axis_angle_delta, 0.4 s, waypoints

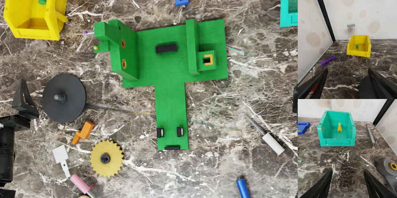R 386 -303 63, 84 -12 -53, -8 -99 11, 72. L 359 334 110, 96 20 -21, 18 -98 -11, 94. Camera 299 -189 692, 7 32 -95, 3 -95 -32

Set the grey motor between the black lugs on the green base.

right position: 1.1 -4.3 1.3; rotation: -0.13 0.99 0.05 17.8
left position: 0.1 -1.1 -0.4; rotation: -0.26 0.77 -0.58 19.3
